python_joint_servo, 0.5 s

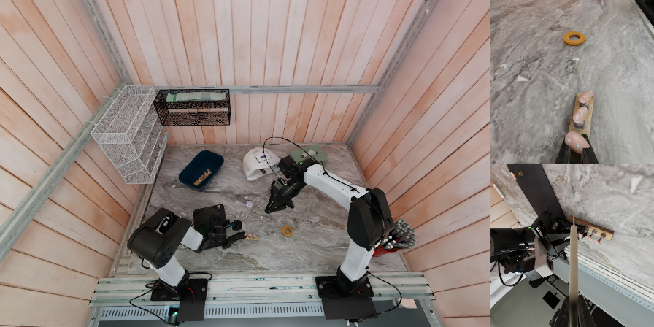R joints 28 105 85 -69 -48 34, 243 -32 155, -35 65 -67, -22 -75 -62, 7. L joints -26 95 14 39 49 35, 192 66 25, 9 -89 -44, -100 -10 -1, 10. Camera -113 62 871, 64 -1 -77, -2 -100 0
right.servo_j([0.490, 1.837, 1.477, -1.200, -0.834, 0.590])
right.gripper.move(0.007)
left.servo_j([-0.461, 1.662, 0.248, 0.683, 0.863, 0.619])
left.gripper.move(0.010)

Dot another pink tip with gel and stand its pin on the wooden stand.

right.servo_j([0.490, 1.837, 1.477, -1.201, -0.835, 0.590])
right.gripper.move(0.000)
left.servo_j([-0.461, 1.665, 0.241, 0.683, 0.849, 0.616])
left.gripper.move(0.000)
